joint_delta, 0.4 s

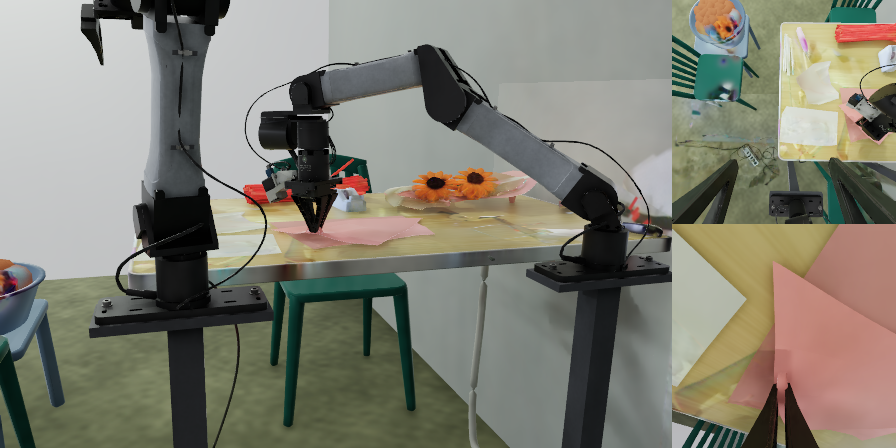R joints 49 149 138 -81 -1 7, 319 60 24, -3 -2 -100, 66 -75 -1, 8. L joints 14 76 99 -83 6 11, 276 359 314, 51 1 -86, 2 -100 0, 92. Camera -709 325 262, 94 -28 -22, -28 -96 1

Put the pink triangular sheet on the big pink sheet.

R502504504507503502492
